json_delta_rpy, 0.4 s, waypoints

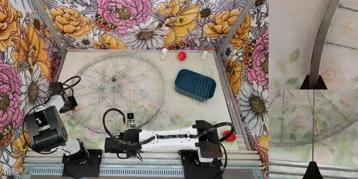R 90 48 136, 50 2 -86, 9 -100 3, 1. L 277 420 36, 30 10 -95, 48 -87 6, 13. Camera -124 29 928, 51 1 -86, 2 -100 -1

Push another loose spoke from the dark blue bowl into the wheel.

{"right": {"position": {"x": 57.1, "y": -0.5, "z": -11.6}, "rotation": {"roll": -3.5, "pitch": -0.9, "yaw": -0.7}, "grip": 0.00}, "left": {"rotation": {"roll": 0.0, "pitch": 0.1, "yaw": -0.1}, "grip": 0.09}}
